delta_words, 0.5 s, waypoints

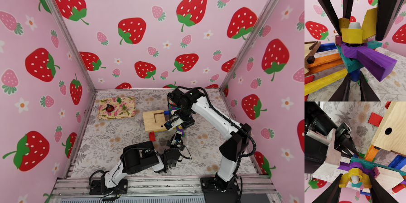R 167 685 382, -1 100 -1, -48 1 88, 57. L 162 776 372, 33 1 94, 94 1 -33, 21. Camera 893, 0 78 63, 100 0 0

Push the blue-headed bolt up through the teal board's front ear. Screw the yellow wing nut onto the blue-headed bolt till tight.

R left 1 down 1 away 1 cw 26 close 14 L right 0 tipaway 0 close 21
